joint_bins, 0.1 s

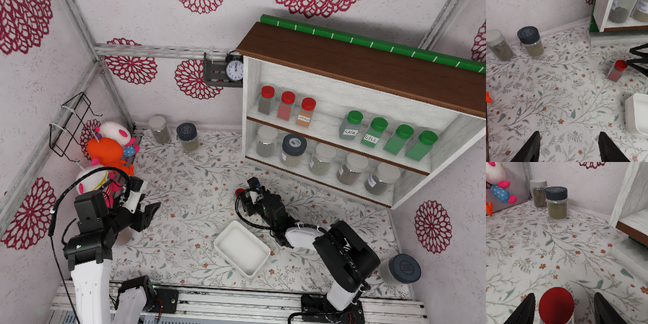R joints 40 102 41 43 1 2, 370 -2 124, 75 59 -29, 62 -79 -1, 54. L joints 19 46 56 -53 34 28, 237 285 268, 75 -35 -56, -43 -91 -1, 57. Camera -91 -3 982, 57 2 -82, 5 -100 1

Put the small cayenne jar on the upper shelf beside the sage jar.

128 129 128 128 127 127 149 128 128 128 128 128 128 159
